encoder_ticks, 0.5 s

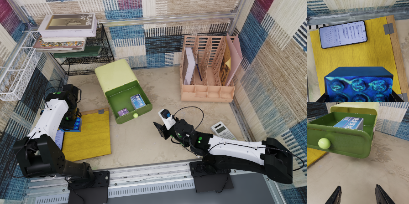R joints 59 51 18 14 20 6, 215 -70 173, 75 58 -32, 61 -79 1, 50. L joints 3 83 69 -71 -26 -81, 254 391 158, 3 43 -90, 100 -9 -1, 65. Camera -150 -21 901, 55 -3 -84, -10 -100 -2
2716,2630,2257,2202,2275,2114,50,2083,2997,2828,1240,1751,1124,65

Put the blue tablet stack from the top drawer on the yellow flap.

2716,2630,2257,2202,2275,2114,50,2183,3054,2772,1304,1754,1083,24
